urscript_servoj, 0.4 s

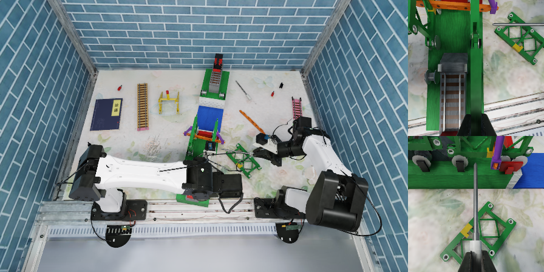R joints -12 66 37 -57 -49 -89, 190 -213 117, 17 73 -66, 98 -21 3, 11. L joints -90 96 83 -70 -30 -78, 80 -19 183, 51 -12 -85, -19 -98 2, 11. Camera -171 13 890, 49 -3 -87, -1 -100 2
servoj([-0.2021, 1.1586, 0.6391, -1.0019, -0.8516, -1.5592]) # right
rq_move(224) # right
servoj([-1.5777, 1.6704, 1.4523, -1.2294, -0.5284, -1.3678]) # left
rq_move(224) # left

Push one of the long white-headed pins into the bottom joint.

servoj([-0.1333, 1.1222, 0.5952, -0.9421, -0.8873, -1.4537]) # right
rq_move(255) # right
rq_move(255) # left
